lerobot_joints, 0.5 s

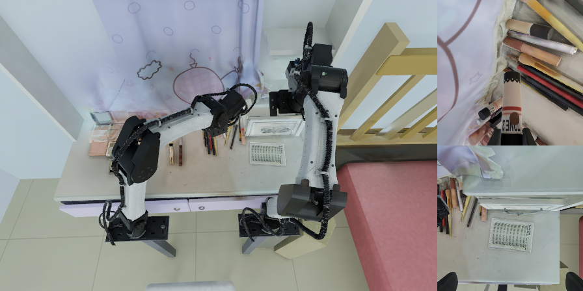R joints -12 77 98 -83 -6 -11, 278 -269 302, 48 1 -88, 2 -100 0, 94. L joints -48 111 91 -51 -32 27, 361 -34 131, 58 14 -80, -74 -32 -59, 19. Camera -176 -39 835, 52 -3 -85, -3 -100 1
{"right_j1.pos": -12.1, "right_j2.pos": 76.9, "right_j3.pos": 97.6, "right_j4.pos": -82.9, "right_j5.pos": -6.4, "right_j6.pos": -11.5, "right_grip.pos": 100, "left_j1.pos": -47.7, "left_j2.pos": 110.9, "left_j3.pos": 91.5, "left_j4.pos": -51.0, "left_j5.pos": -31.5, "left_j6.pos": 26.5, "left_grip.pos": 20}

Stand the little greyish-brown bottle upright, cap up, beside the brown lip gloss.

{"right_j1.pos": -12.1, "right_j2.pos": 76.9, "right_j3.pos": 97.6, "right_j4.pos": -82.9, "right_j5.pos": -6.4, "right_j6.pos": -11.5, "right_grip.pos": 100, "left_j1.pos": -42.9, "left_j2.pos": 118.6, "left_j3.pos": 99.4, "left_j4.pos": -66.9, "left_j5.pos": -33.7, "left_j6.pos": 49.4, "left_grip.pos": 16}
